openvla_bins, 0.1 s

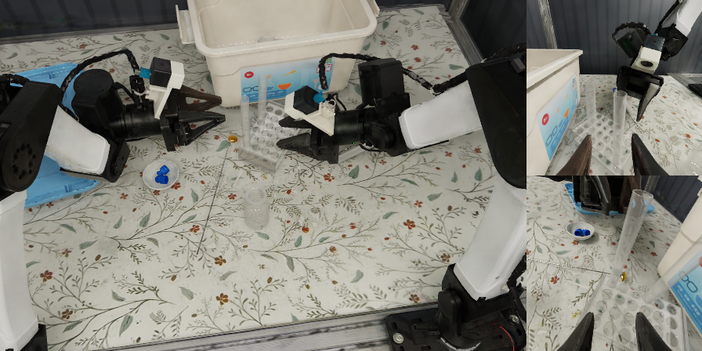R 39 -73 802, -91 5 41, 11 -93 36, 34. L -81 -110 769, 98 -16 10, 19 82 -54, 34. Camera 711, 0 -55 -84

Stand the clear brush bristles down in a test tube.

131 130 128 131 142 112 61 128 128 128 128 127 128 96
